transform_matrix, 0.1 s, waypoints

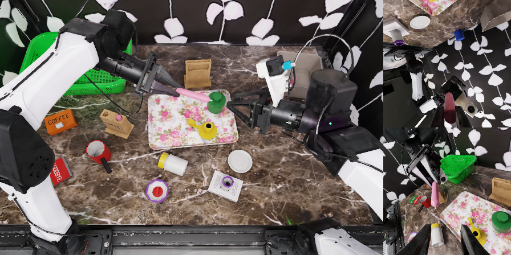R 292 -110 269, 46 84 -29, 74 -55 -39, 37. L 339 32 251, -20 -89 -42, 88 -35 33, 15. Camera -3 -2 719, 45 -1 -89, 0 -100 1
right matrix: 0.489 0.741 0.460 0.292 0.039 -0.545 0.838 -0.110 0.872 -0.391 -0.295 0.269; gripper: 0.037
left matrix: 0.436 0.878 -0.196 0.339 0.305 -0.349 -0.886 0.032 -0.847 0.326 -0.420 0.251; gripper: 0.015

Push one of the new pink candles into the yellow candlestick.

right matrix: 0.480 0.750 0.454 0.287 0.021 -0.527 0.849 -0.098 0.877 -0.398 -0.269 0.278; gripper: 0.038
left matrix: 0.433 0.878 -0.202 0.337 0.233 -0.326 -0.916 0.032 -0.871 0.350 -0.346 0.267; gripper: 0.000
